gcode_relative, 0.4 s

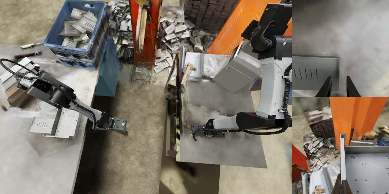R 382 -369 425, 77 -45 -45, -51 -86 -2, 2. L 159 677 46, 12 9 -99, 61 -79 0, 26. Camera -117 74 854, 35 2 -94, 7 -100 0

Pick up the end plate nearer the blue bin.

T1 G91 G1 X25.8 Y-20.0 Z-4.7 A-0.3 B-0.1 C-2.9 S0.0
T2 G91 G1 X0.5 Y-0.1 Z0.1 A0.0 B0.0 C0.0 S25.9
